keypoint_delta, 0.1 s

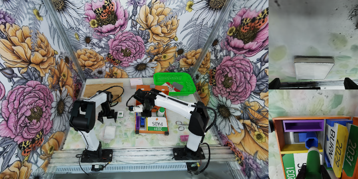R 73 736 391, -10 99 9, 5 -8 100, 21. L -190 822 375, 6 94 -33, 100 -4 8, 94. Camera 881, 0 76 65, 100 0 0

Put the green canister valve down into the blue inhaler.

R498503499502499517500503475 L500500500504500500496500500
